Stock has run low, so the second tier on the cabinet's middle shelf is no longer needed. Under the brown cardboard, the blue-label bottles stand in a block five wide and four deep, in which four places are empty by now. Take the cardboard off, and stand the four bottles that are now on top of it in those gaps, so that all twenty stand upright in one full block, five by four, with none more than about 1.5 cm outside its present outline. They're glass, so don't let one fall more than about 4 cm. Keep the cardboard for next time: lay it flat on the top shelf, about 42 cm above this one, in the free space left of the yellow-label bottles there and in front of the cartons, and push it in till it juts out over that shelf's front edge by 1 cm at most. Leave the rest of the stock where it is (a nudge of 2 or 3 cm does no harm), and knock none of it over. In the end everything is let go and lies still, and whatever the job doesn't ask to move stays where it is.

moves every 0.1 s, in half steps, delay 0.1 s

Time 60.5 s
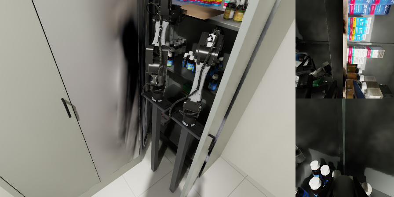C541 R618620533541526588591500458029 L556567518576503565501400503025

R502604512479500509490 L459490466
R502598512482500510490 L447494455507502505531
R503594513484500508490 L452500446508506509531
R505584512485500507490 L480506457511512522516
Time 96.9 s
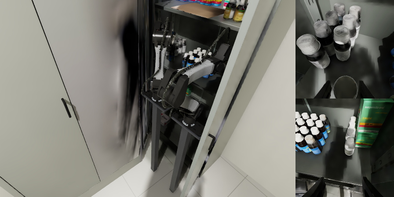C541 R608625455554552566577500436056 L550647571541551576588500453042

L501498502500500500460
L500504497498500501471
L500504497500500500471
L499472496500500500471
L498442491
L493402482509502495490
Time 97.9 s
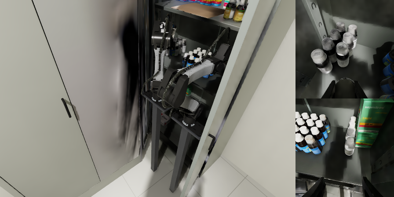C541 R608625455554552566577500436056 L550630569542543580588500453029

L481378464551502473490
L507386458549506475490
L532384448548510476490
L557402440540514482490
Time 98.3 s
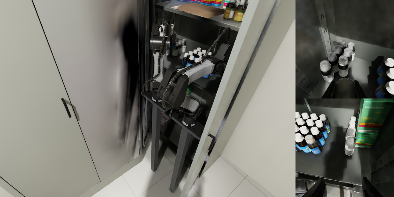C541 R608625455554552566577500436056 L548617562545522586589498454029

L574424439529516489490
L566448448520512493490
L558464451515508496490
L554470452512506495490
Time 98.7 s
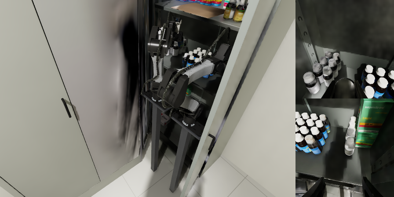C541 R608625455554552566577500436056 L561611554555514582583498444029

L550472453512504495490
L551470452512504495490
L551472452512504495490
L547472456512504495490
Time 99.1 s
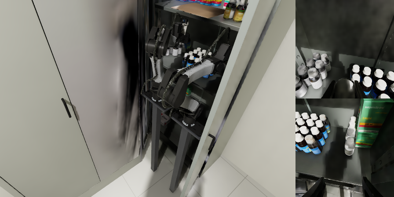C541 R608625455554552566577500436056 L573611547560514579579499439029

L546480462507504496490
L540484470506500498490
L538486474506500498490
L530490480504500499490
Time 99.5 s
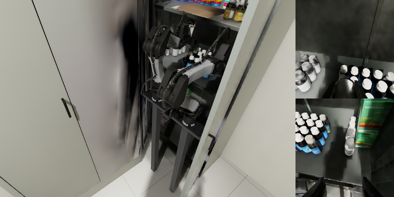C541 R608625455554552566577500436056 L582611541564514576577500436029

L519498495501498502490
L512502505498496501490
L508500509498496501490
L508492509500496500490
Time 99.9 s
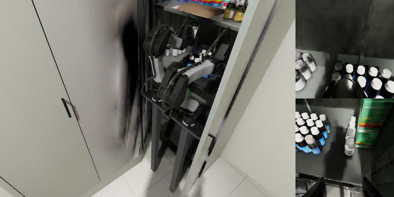C541 R608625455554552566577500436056 L586615539564519575576500435029

L506484508503498500490
L509482508503498500490
L509484508
L508484506502498499490
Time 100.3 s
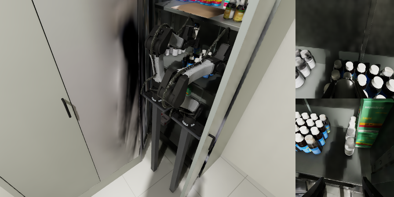C541 R608625455554552566577500436056 L588617540563522575577500436029

L504482505
L501476504505498496490
L500472503507498496490
L500472503507498496490
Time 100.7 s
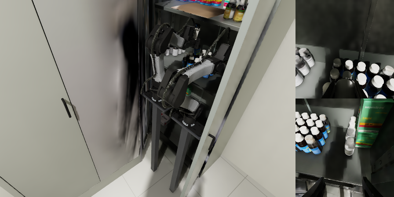C541 R608625455554552566577500436056 L588618540562524575577500436029

L500472503507500496490
L500470503508500494490
L500472503506500495490
L498478501506500495490
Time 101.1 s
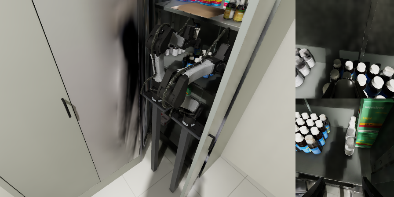C541 R608625455554552566577500436056 L589618541562524575577500436029

L498480501506500495490
L497484500
L499486498
L499488498
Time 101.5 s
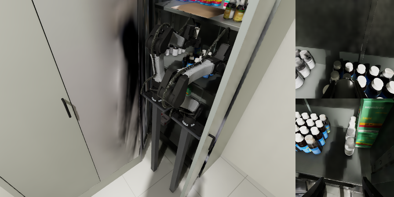C541 R608625455554552566577500436056 L589616541562522575577500436029

L499492498
L499496498
hold
L499504498
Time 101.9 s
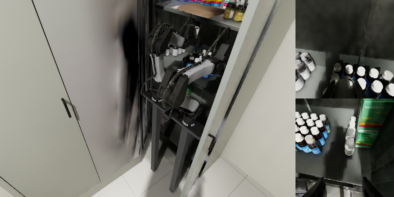C541 R608625455554552566577500436056 L589614541563520575577500436029

L499506498
L499506498
L499506498
L499506498
L499508498
L499508498
L499508498
L499508498
L499508498
L500506500
hold
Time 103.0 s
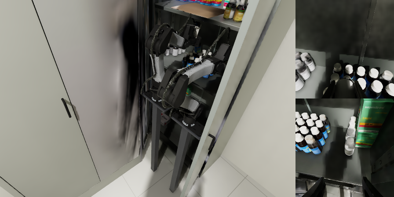C541 R608625455554552566577500436056 L589615541563520575577500436029

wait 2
L504526505492500506490
L508550509485500513490
L510578515477500519490
L515600521472500523490
L518600524472500523490
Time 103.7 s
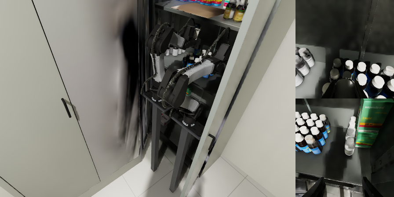C541 R608625455554552566577500436056 L589621541561527574577500436029

L519590523475500520490
L519580523480500517490
L519576523482500515490
L517572520483500514490
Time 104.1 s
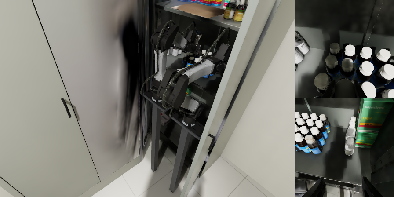C541 R608625455554552566577500436056 L591636544558543570577500436029

L517566520485500513490
L511542514491500508490
L509522511495500504490
L506506508
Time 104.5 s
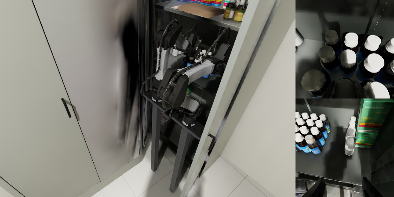C541 R608625455554552566577500436056 L593645545555550567577500436029

L506506508
L506506508
L506506508
L506506508497500503514
L504504505498500501513
L501504502498500501512
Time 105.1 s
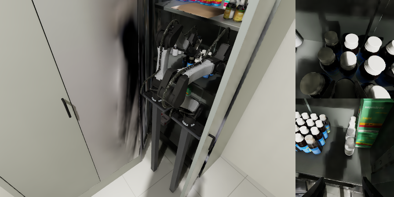C541 R608625455554552566577500436056 L594645547555550567577500436035

L497510497
L495488494
L492462491
L485434482497500503515
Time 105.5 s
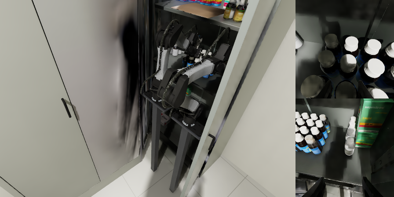C541 R608625455554552566577500436056 L594644547555551566577500436041

L476408471498502501515
L459418448500506500508
L448446431497510503500
L443482425494514505500
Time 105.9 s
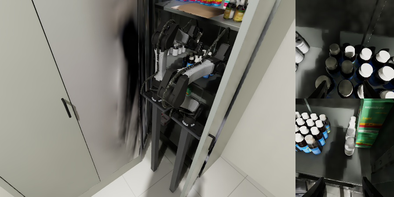C541 R608625455554552566577500436056 L591630544557547567576500436055

L439508420492514509500
L439516418491516510500
L444512419491516508500
L446504423492516506500
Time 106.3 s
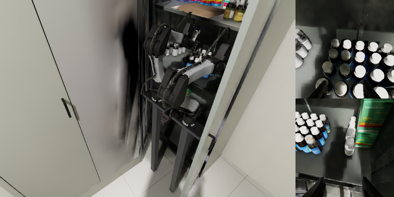C541 R608625455554552566577500436056 L583625534560548564573500432055

L451506429492516506500
L458514434492516506500
L463520440491514508500
L473526452491512508500
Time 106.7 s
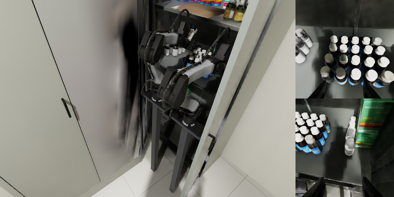C541 R608625455554552566577500436056 L576621525563547562569501428055

L478526458491510508500
L479526463492508506500
L479524465492508506500
L480520467493508504500
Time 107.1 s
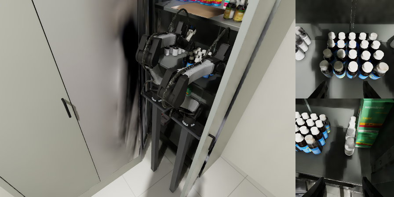C541 R608625455554552566577500436056 L573620521565548559567501426055

L483520470493508504500
L483520470493506504500
L484520469494506505500
L485522473494506505500
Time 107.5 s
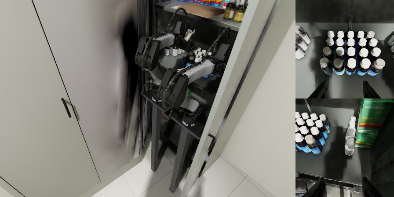C541 R608625455554552566577500436056 L571619518566548558566500425055

L489524478494506505500
L492526484493504504500
L493524485494504502500
L494524487494504502500
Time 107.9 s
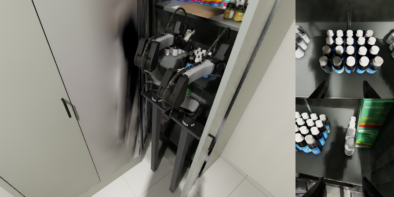C541 R608625455554552566577500436056 L570619517566549557565501424055

L494522487495502504500
L495516488
L498508491
L499504496
